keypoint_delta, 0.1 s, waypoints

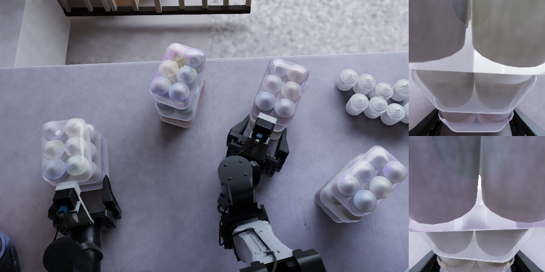R 110 721 256, 39 23 89, 92 -1 -40, 75. L -254 726 137, -16 27 95, 99 0 16, 75. Camera 753, -2 95 31, 100 2 0

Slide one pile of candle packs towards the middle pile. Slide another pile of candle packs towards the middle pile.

R469474488492473500469483525 L511507532518501490546503516
